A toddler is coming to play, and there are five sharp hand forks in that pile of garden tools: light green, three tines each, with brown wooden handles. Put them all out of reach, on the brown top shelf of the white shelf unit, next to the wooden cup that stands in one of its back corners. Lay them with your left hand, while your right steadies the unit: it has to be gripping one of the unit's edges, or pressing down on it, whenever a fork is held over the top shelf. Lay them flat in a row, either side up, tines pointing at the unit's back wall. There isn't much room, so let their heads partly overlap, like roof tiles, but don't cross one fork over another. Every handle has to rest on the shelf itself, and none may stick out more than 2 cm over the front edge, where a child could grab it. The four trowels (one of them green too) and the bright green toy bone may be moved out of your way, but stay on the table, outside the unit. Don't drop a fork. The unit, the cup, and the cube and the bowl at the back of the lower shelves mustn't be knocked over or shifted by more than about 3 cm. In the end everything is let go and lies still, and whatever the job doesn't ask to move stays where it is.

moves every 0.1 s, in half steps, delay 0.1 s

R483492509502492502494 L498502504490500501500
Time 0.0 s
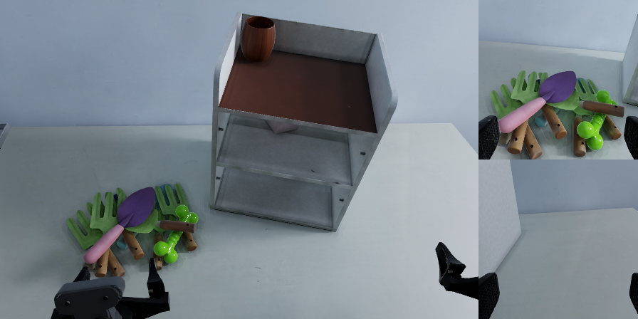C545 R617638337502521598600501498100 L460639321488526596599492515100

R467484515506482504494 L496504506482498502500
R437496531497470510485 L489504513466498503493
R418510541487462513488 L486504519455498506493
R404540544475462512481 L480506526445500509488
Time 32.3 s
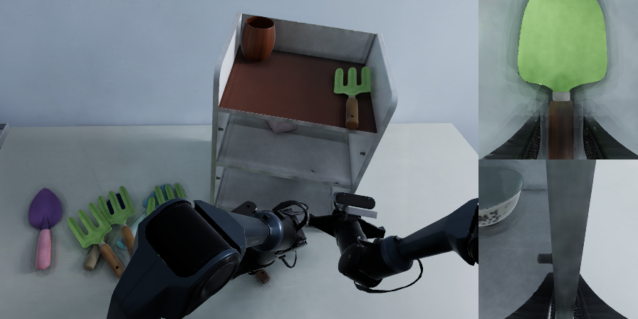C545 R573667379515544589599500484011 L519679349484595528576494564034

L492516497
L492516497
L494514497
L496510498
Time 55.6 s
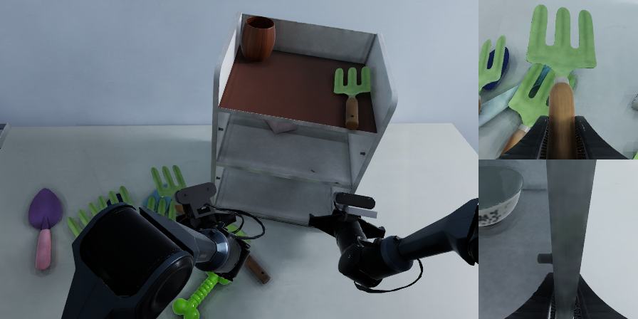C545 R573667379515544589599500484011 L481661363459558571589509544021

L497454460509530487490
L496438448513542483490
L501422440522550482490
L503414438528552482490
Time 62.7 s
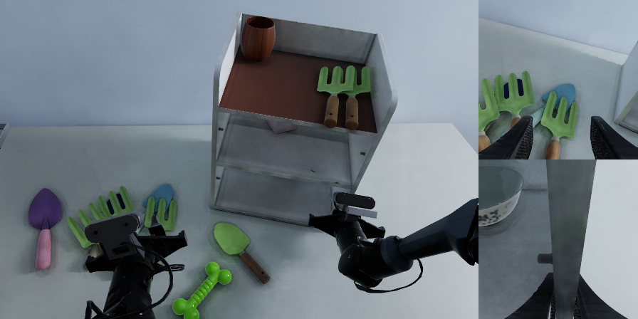C545 R573667379515544589599500484011 L462644344483540590594480526046

L431600484465446509500
L449584488471452506500
L460568493480456504500
L474548498488468503500
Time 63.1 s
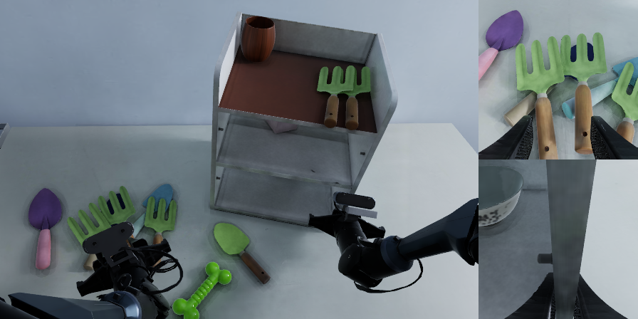C545 R573667379515544589599500484011 L451661341456555571583495555046

L482534500494476503500
L492518501498486502500
L498506502500492500500
hold
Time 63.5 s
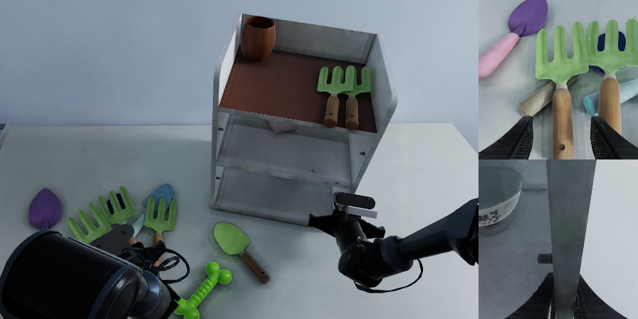C545 R573667379515544589599500484011 L448667341447557563576500565046

L504500502
L504500502
L504500504
hold
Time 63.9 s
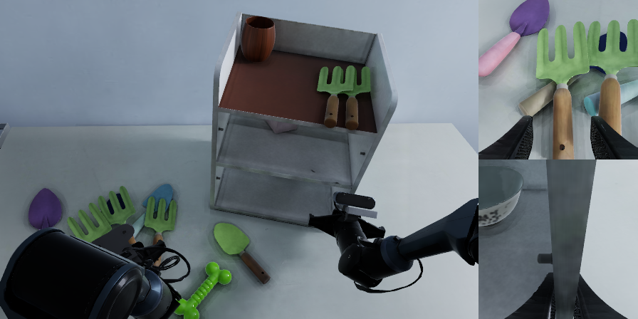C545 R573667379515544589599500484011 L448667341446557562576500565046

hold
hold
hold
hold
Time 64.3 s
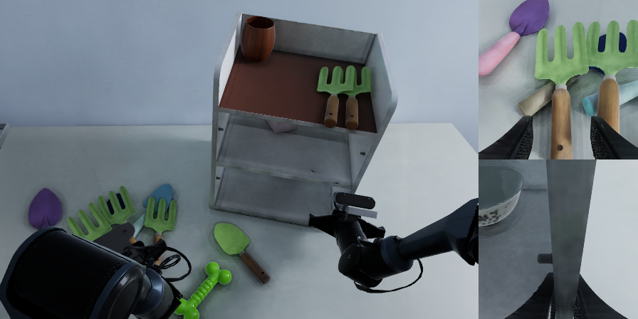C545 R573667379515544589599500484011 L448667341446557562575500566046

L510498519498510498495
L521496540496522496495
L527504557492532495491
L535510563490538495494
L528520551492532495495
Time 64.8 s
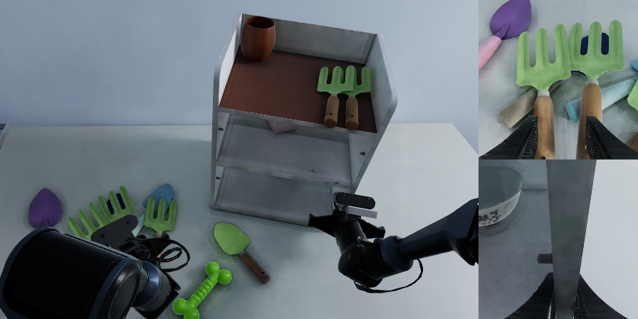C545 R573667379515544589599500484011 L450666347453559566581499559037

L519534536494526497500
L508538521496514498500
L503538514498508496500
L499526510
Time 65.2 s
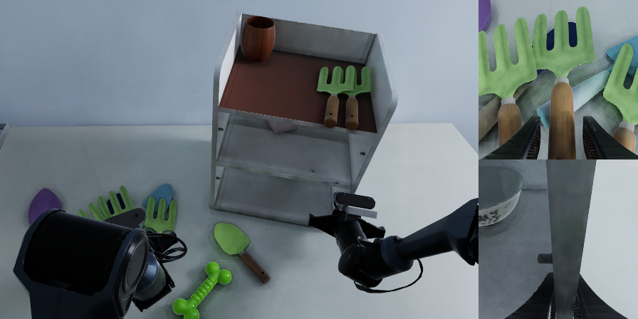C545 R573667379515544589599500484011 L453672353463562569588500548034

L497516508
L498506504
L498502502
L498500502500500500467
